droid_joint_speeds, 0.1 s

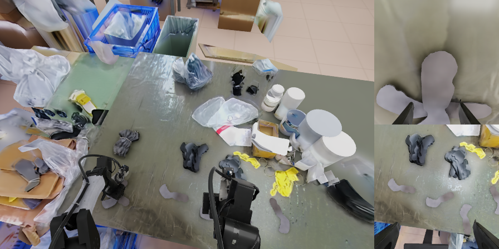R joints -13 77 99 -84 -6 -12, 278 -204 310, 49 0 -87, 2 -100 1, 92. L joints 16 112 74 -53 0 36, 331 261 20, -1 1 -100, -34 -94 0, 53. Camera 144 -96 963, 54 4 -84, 7 -100 0

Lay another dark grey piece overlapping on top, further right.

[0.00, 0.00, 0.00, 0.00, 0.00, 0.00, 0.00, 0.00, 0.00, 0.02, -0.01, 0.00, -0.01, 0.42]
